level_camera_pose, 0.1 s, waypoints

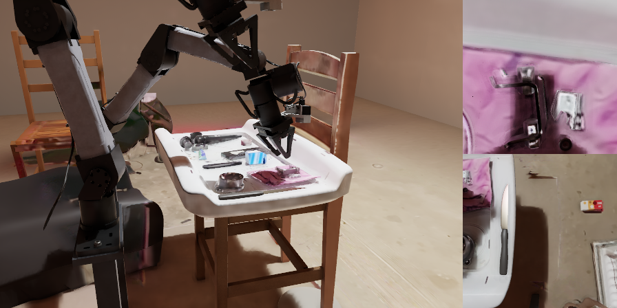R 20 21 681, 46 88 14, 29 1 -96, 92. L 130 267 933, 34 94 5, 41 -10 -91, 40. Camera 345, 0 28 96, 100 1 0
R505505420546588514529501404092 L532567483534594505541490409040

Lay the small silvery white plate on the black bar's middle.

L536567478537592507545489411039
